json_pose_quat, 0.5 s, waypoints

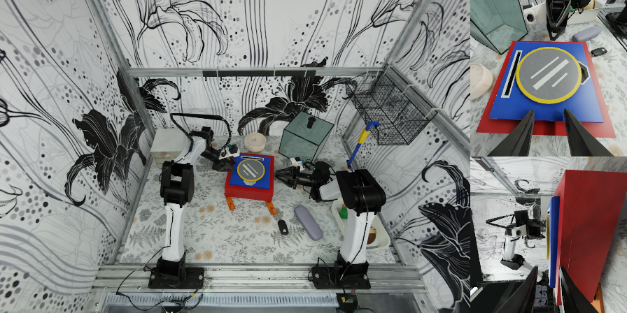R 400 -115 114, 29 95 -7, -1 -7 -100, 35. L 438 100 128, -8 -76 -64, -99 10 0, 42. Camera -137 80 901, 63 1 -77, 0 -100 -1
{"right": {"position": [0.400, -0.115, 0.114], "rotation": [0.675, -0.724, 0.104, -0.103], "gripper": 0.035}, "left": {"position": [0.438, 0.100, 0.128], "rotation": [0.314, 0.607, -0.673, 0.282], "gripper": 0.042}}

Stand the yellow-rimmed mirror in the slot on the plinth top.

{"right": {"position": [0.400, -0.115, 0.113], "gripper": 0.034}, "left": {"position": [0.434, 0.059, 0.123], "rotation": [0.303, 0.609, -0.679, 0.277], "gripper": 0.040}}
